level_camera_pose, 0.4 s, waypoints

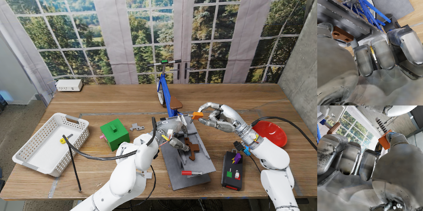R 147 534 472, -100 3 -8, 8 13 -99, 12, tips -33 -155 235, -33 -176 236, -11 -149 138, 9 -149 135, 27 -154 126. L 103 649 437, 45 89 0, -5 2 100, 40, tips -56 143 234, -55 193 234, -27 152 133, -6 155 129, 17 164 122. Camera 850, 0 71 70, 100 0 0
R537633368400503492508513401012t500500500i500500500m500500500r500500500l500500500 L526662359545589500495502600040t500500500i500500500m500500500r500500500l500500500

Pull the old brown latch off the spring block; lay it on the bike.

R537633368400503492508513401000 L526664359545589500495503600000
